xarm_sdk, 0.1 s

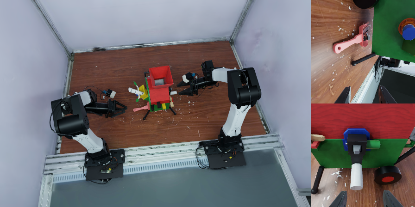R 316 -121 90, -2 94 -34, 100 3 1, 44. L 224 196 84, 4 -91 -42, 3 -42 91, 34. Camera -199 45 936, 46 -2 -89, -9 -100 -2
right.set_servo_cartesian([316.0, -121.0, 89.7, 177.6, -70.1, 93.8])
right.set_gripper_position(423)
left.set_servo_cartesian([223.5, 195.8, 84.4, 115.0, 0.4, 2.9])
left.set_gripper_position(328)

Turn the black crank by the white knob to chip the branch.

right.set_servo_cartesian([307.8, -137.9, 92.7, 181.9, -69.7, 90.7])
right.set_gripper_position(427)
left.set_servo_cartesian([223.5, 195.6, 84.4, 115.0, 0.4, 2.8])
left.set_gripper_position(331)
